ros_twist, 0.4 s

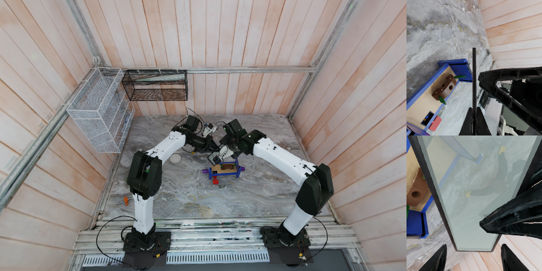R 372 -69 182, 51 18 -84, 59 63 50, 62. L 358 -22 178, -13 -88 -46, -32 -41 86, 4. Camera -117 59 880, 63 -1 -78, -2 -100 0

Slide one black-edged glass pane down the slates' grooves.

right_twist: {linear: {x: 0.001, y: 0.001, z: 0.002}, angular: {x: 0.00, y: 0.00, z: 0.00}}
right_gripper: {position: 0.057}
left_twist: {linear: {x: -0.001, y: 0.001, z: 0.001}, angular: {x: 0.00, y: 0.00, z: 0.00}}
left_gripper: {position: 0.000}
